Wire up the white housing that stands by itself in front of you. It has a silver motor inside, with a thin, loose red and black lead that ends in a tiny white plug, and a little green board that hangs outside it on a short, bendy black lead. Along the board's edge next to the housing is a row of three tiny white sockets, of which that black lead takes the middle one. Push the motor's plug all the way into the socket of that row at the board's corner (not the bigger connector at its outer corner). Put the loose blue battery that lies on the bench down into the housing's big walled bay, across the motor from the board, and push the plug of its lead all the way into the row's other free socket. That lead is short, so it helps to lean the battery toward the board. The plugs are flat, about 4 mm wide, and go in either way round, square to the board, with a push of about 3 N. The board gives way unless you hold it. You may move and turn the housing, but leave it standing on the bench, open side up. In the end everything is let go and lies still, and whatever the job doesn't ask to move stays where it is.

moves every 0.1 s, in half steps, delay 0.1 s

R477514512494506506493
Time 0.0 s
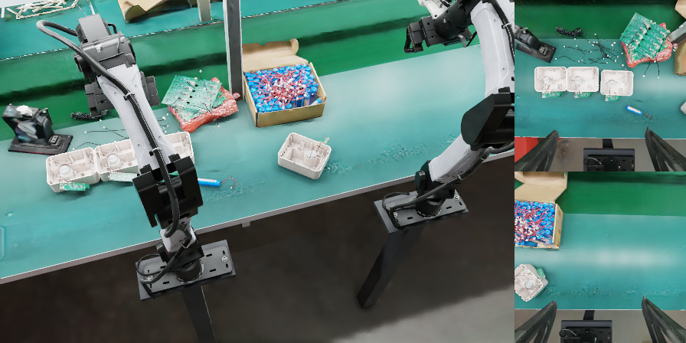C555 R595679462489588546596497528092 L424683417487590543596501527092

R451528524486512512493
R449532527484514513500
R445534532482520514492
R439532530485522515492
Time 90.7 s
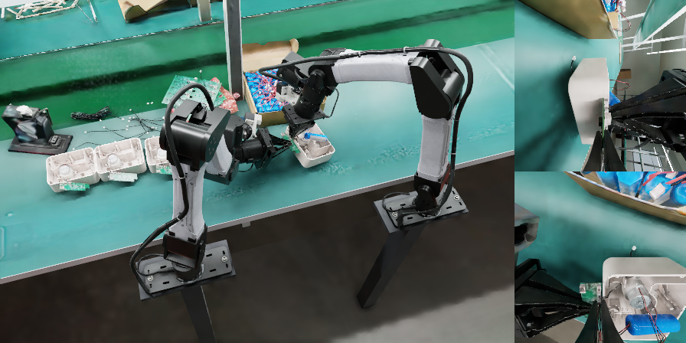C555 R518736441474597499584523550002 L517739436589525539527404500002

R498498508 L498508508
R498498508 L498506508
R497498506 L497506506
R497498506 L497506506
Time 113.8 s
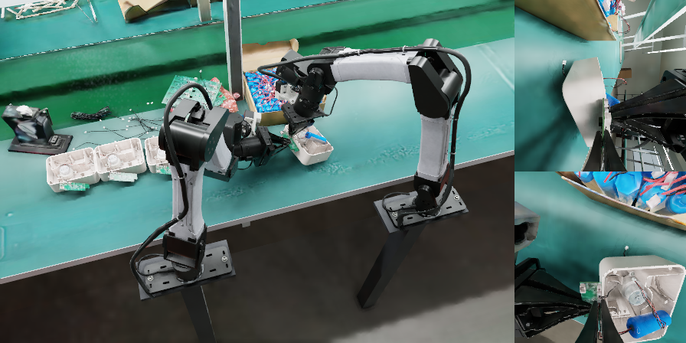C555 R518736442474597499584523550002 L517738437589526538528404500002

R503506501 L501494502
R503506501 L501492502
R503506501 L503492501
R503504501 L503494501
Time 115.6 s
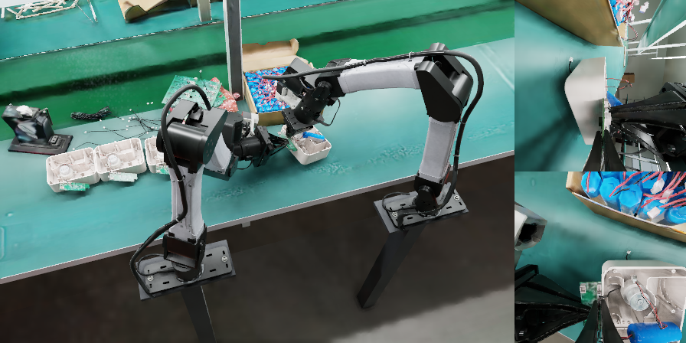C555 R516738443467593512582523552002 L515739438586530541530405506002

R508522494494504494499 L517464493512510493499
R508522494494504494499 L517464493512510493499
R508522494494504494499 L517464493512512493499
R508522494494504494499 L517464493511510494499
R508522494494504494499 L517466493511510494499
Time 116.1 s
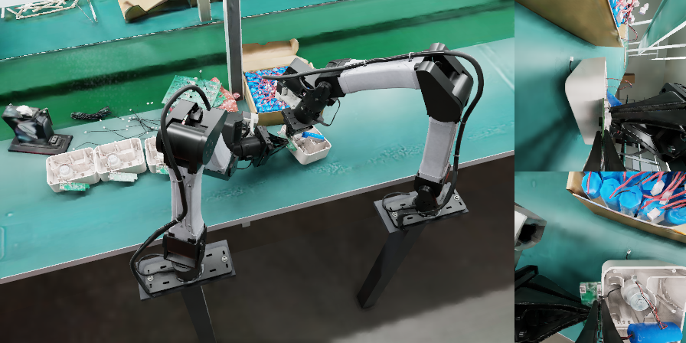C555 R516738443466593513582523552002 L515739438586530542530405506002

R508524494494502494499 L517468493510510493499
R507530492494502492499 L516474491508510494499
R509532491492502493499 L514478492506510494499
R508534489491502491499 L513482491504510495499
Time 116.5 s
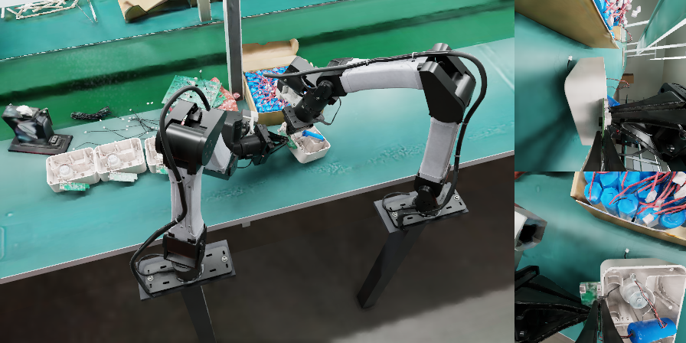C555 R516736443466593514582523552002 L515738439586529542530405505002

R508534489491502491499 L513482491504510495499
R508534489491502491499 L513482491504510495499
R508536489491502491499 L513482491504510495499
R506536490491502491499 L511484492505510497499
R506536490491502491499 L511484492505510497499
R506536490491502491499 L511484492505510497499
R506538490491502491499 L512486493505510497499
R506538490491502491499 L512486493505508497499
R506538490491502491499 L512486493505508497499
R506538490491502491499 L512486493505508497499
R506538490491502491499 L512486493505508497499
R506538490491502491499 L512486493505508497499
R506538490491502491499 L511486492505508497499
R506538490491502491499 L511486492505508497499
R505530493492502493499 L508490494505508497499
R503524494494502494499 L506492494505508497499
R502524495494502494499 L506494494504508498499
R500522496493500495499 L504500495502508499499
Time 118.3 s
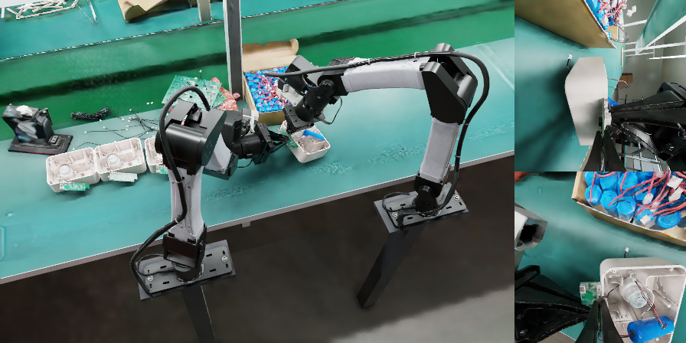C555 R516735443465593515582523552002 L516737439586527542529404503002

R498518496494500494499 L503504496501508497499
R496514497495500496499 L503506496502508499499
R495516498495500496499 L499510498500508500499
R495520498494500497499 L496518497500506500499
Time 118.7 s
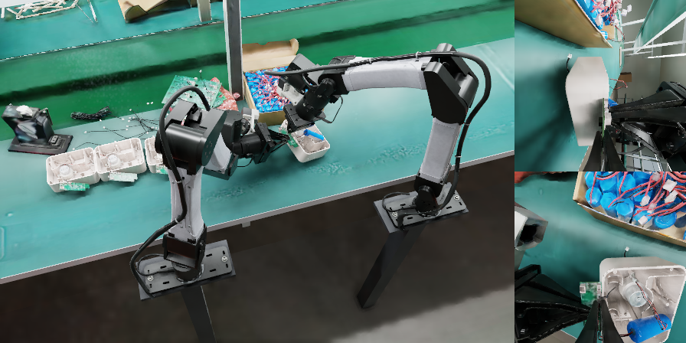C555 R516734443465593515583522552002 L516736439587526542528404501002

R495522498494500497499 L496518497500506500499
R496524497494500497499 L499520498498506501499
R497528495493500495499 L500524496496506502499
R497530495493500495499 L500524496496506502499
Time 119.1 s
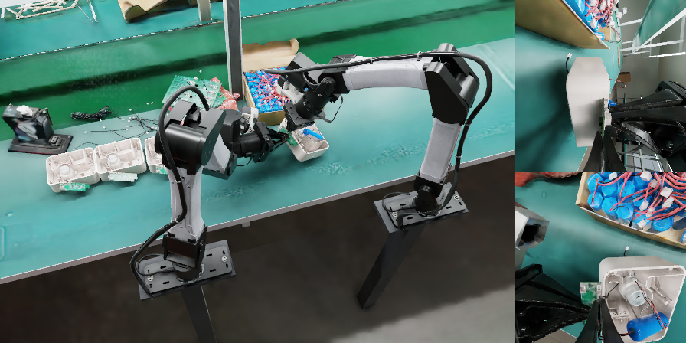C555 R516733443465592516582523552002 L515735439587524542527404500002

R497530495493500495499 L500524496496506502499
R497530495493500495499 L500524496496506502499
R497530495493500495499 L500524496496506502499
R497530495492500493499 L500524496495506503499
R497530495492500493499 L500524496495506503499
R497530495493500495499 L500524496496506502499
R497530495493500495499 L500524496496506502499
R498530496493500495499 L501524497496506502499
R498530496493500495499 L501524497495504503499
